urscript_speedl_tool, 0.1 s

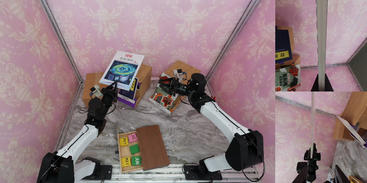R 131 543 500, -90 10 42, 21 95 22, 43. L -122 543 501, 35 -19 92, -11 -98 -16, 8. Camera 885, 0 77 63, 100 0 0

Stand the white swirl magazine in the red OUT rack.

speedl(in_tool([0.002, 0.001, -0.004, 0.00, 0.00, 0.00]), a=5) # right
rq_move(133) # right
speedl(in_tool([-0.098, -0.070, 0.010, -0.08, -0.29, -0.05]), a=5) # left
rq_move(255) # left
